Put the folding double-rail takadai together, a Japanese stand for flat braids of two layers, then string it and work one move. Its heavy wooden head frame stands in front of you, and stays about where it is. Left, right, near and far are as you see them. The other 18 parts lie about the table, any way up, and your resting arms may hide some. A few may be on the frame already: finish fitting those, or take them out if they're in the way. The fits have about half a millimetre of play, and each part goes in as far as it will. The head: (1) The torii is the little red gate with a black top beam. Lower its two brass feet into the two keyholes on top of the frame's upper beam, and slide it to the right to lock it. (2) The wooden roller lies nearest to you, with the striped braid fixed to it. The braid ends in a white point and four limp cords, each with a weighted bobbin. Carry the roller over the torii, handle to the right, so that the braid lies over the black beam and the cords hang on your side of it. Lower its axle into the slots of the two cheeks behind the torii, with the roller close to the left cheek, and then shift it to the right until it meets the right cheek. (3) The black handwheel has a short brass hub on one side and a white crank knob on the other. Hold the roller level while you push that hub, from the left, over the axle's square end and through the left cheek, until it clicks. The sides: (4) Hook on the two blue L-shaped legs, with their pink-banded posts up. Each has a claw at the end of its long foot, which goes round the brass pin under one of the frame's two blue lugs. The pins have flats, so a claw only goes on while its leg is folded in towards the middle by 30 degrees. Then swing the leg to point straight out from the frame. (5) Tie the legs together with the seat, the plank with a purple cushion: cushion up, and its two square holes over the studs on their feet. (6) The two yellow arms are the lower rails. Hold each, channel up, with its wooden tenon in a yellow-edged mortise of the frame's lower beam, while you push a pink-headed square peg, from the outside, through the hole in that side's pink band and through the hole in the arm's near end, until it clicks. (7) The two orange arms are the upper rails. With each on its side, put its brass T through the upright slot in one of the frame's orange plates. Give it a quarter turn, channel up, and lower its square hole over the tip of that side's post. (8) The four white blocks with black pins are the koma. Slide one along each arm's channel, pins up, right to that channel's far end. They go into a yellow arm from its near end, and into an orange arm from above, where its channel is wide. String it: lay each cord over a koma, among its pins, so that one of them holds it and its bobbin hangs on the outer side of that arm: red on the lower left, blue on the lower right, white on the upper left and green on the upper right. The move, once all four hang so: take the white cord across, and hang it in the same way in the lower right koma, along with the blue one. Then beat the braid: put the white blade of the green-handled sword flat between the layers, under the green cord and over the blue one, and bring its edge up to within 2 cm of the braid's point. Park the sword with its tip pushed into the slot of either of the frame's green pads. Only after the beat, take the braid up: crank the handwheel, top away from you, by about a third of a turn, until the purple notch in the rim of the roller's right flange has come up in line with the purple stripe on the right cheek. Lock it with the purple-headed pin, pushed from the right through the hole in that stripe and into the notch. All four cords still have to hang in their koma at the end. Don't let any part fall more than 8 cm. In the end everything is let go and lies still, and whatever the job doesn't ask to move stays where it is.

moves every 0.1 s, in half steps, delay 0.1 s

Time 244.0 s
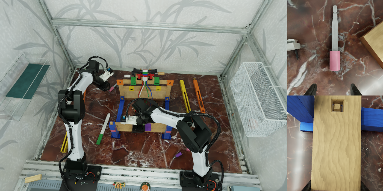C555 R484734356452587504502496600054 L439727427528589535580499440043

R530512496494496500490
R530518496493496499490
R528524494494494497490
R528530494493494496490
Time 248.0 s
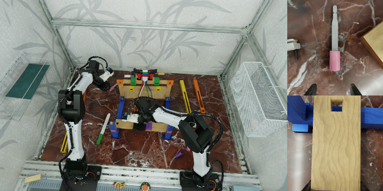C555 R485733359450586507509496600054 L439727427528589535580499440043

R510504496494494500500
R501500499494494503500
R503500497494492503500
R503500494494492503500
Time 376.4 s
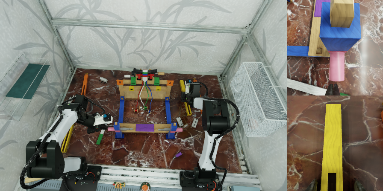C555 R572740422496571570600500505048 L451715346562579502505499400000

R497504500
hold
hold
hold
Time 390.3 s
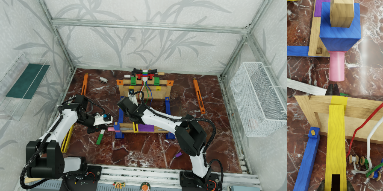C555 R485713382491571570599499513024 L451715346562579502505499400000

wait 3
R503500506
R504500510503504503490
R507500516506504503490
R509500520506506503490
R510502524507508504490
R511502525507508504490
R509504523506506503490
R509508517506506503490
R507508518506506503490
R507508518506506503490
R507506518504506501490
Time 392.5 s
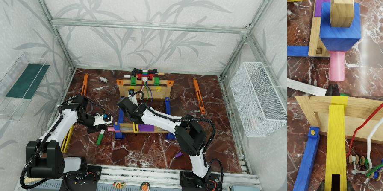C555 R485713382491571570599499513024 L451715346562579502505499400000

R510502521506506503490
R511500525506508503490
R511500525507508504490
R511500525507508504490
R510504521506506503490
R509506520504506501490
R509506520504506501490
R509506520504506501490
R509506520504506501490
R509506520504506501490
R509506520504506501490
R509506520504506501490
R509506520504506501490
R509506520504506501490
R509506520504506501490
R509506520504506501490
R513502524506508503490
R516500527507508504490
R514502528507508504490
R511504528507510504490
R511496528507510504490
R510492530507510504490
R511494528507508504490
R513496527507508504490
R511500523506508503490
R510504518504506501490
R510504518504506501490
R510504518504506501490
R510504518503506503490
R510504518503506503490
R510504518504506501490
R510504518504506501490
R510504518503506503490
R510504518503506503490
R510504518503506503490
R510504518504506501490
R510504518504506501490
R514500523506508503490
R517498525507508504490
R517500528507510504490
R517502528507510504490
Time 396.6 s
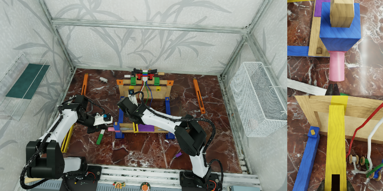C555 R485714382492571570599499513024 L451715346562579502505499400000

R509496525507508504490
R500492523508508503490
R503488523508508503490
R507484521508508503490
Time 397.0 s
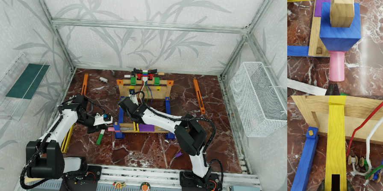C555 R485714383492570571599499513024 L451715346562579502505499400000

R509486517507508504490
R509490517506508503490
R507494513504506501490
R506496508501504501490
R506496508
R506496508
R506496508
R506496508
R506496508
R506496508
R506496508
R506496508
R504496507
R504496507
R504496507
R504496507
R506496506
R506496506
R506496506
R506496506
R506498506
R506496506
R506496506
R504498504
R506498506
R506496506
R506496506
R504496504
R506498506
R504498504
R506496506
R501498504
R499500504503506500490
R497502503501508501490
R493504501500508500490
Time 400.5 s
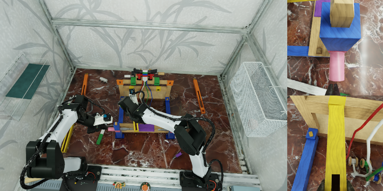C555 R485714383491570570599500512024 L451715346562579502505499400000

R492504503501510499490
R490504501501510499490
R489506503503512497490
R489506503503512500490
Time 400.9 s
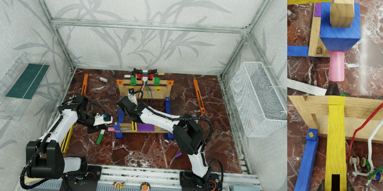C555 R484714383494571570600500509024 L451715346562579502505499400000

R489506503504514499490
R489506503503514500490
R492506503501510499490
R494506503501506499490
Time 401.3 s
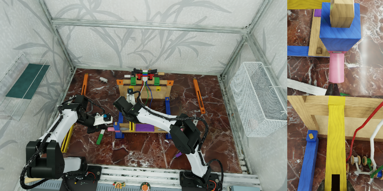C555 R483714383498571570600499503024 L451715346561579502505499400000

R497506503
R497506503
R497506503
R497506503
R497506503
R497506503
R493506501503508500490
R489504503503512500490
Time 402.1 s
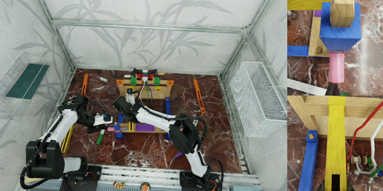C555 R482714383499571570600499503024 L451715346561579502505499400000

R484504501501516501490
R483504503501518501490
R487504501501514501490
R493504501503510503490
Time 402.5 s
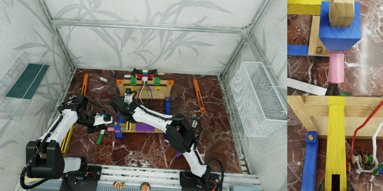C555 R481714383505571570600496497024 L451715346561579502506499400000

R493504501501508507490 L503498500
R493504501503508508490 L503498500
R493504501503508508490 L503498500
R493504501503508508490
R493504501503508508490
R493504501503508508490
R493504501503508508490
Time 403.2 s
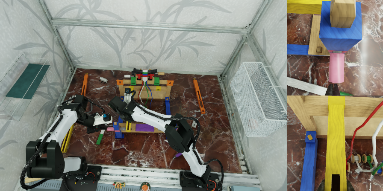C555 R481714383505571570600496497024 L451715346561579502506499400000

R493504501503506506490
R493504501503506506490
R499504501503500506490
R504504501503496506490
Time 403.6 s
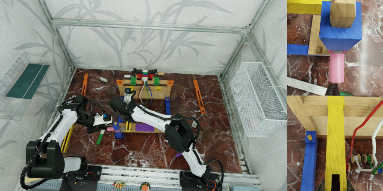C555 R481714384505571570600496496024 L451715346561579502506499400000

R504504501503496506490
R504504501503496506490
hold
hold
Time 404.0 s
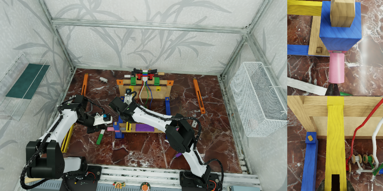C555 R481714384504570571600499496024 L451715346561579502506499400000

hold
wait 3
L475488500
L449478500
R501502490496494499490 L434472507499488501540
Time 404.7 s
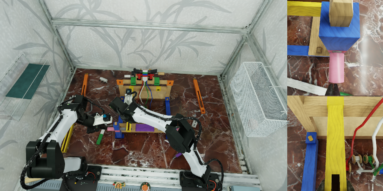C555 R481714384504570571600499496024 L449713346562578504506500400000

R500502480494492494490 L432474512499478504540
R501502482494492494515 L448492507497470503535
R501502482494492494515 L456502507497462503509
R501478465497496497513 L459514504500456500505
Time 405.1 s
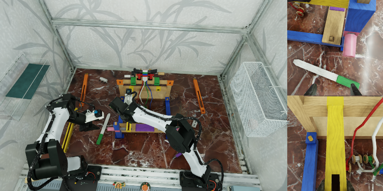C555 R482714384504569572600500494037 L440709350561578515520503402047

R497456441496494496500 L459530502499450499500
R494458438493490496500 L466530503496460499500
R501434428486490503500 L465532507499462499500
R510418425482492510500 L460532511501460499500
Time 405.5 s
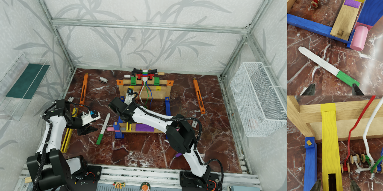C555 R482710382506568573599504488037 L436712349559576527539503408048

R515424431479492510500 L462534507500462500500
R521428428472494517500 L455534506501460499500
R527440425465494524500 L448536507503454497500
R541452425458494528500 L435542503501448496500
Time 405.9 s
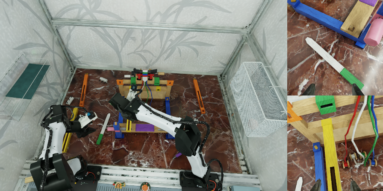C555 R484696379501570572596518481037 L431717349555574540556503418048

R549454425456494533500 L431540505501446496500
R558458428458494537500 L422532507503446497500
R559470423458492537500 L418526506503448497500
R560488422455490537500 L411518507501448499500
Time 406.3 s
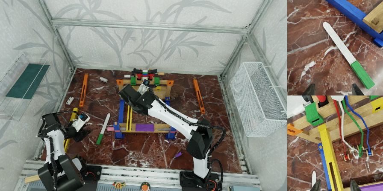C555 R495685376491575565587538469037 L420722349544571555577501436048

R556498423455488537500 L408512507499448499500
R558504425456488538500 L407506509496450499500
R558506422458486540500 L404504506494450500500
R556506421459484544500 L405504507494450500500
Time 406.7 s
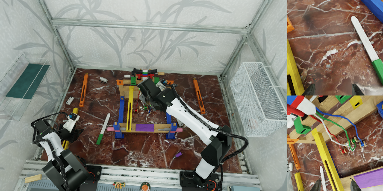C555 R509682374480580557573551455037 L408723350531570564591498458048

R555506422462482547500 L402502510496450504500
R551508423465480547462 L407512509496452507500
R545510426468480550462 L412522506494452509500
R514510432475474540483 L428522502494462509500
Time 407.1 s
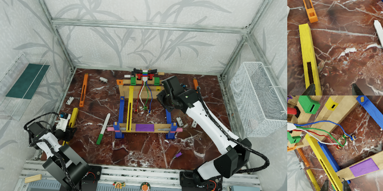C555 R526681370468580550555559441000 L398722352519569570597497477048

R511512432476472538500 L443534495493466507500
R514514432476472541500 L450540493493470507500
R514516435478472537500 L458538492493472507500
R521516431479472538500 L458532492494476509500
